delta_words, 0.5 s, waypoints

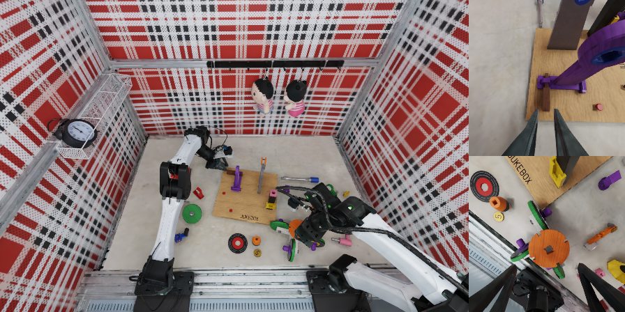R 254 738 278, -18 97 18, 71 0 70, 93. L -45 804 604, 70 70 -12, -16 -1 -99, 25. Camera 880, 0 77 64, 100 0 0

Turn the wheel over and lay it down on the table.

R left 2 down 22 away 5 tipaway 0 open 1 L close 1
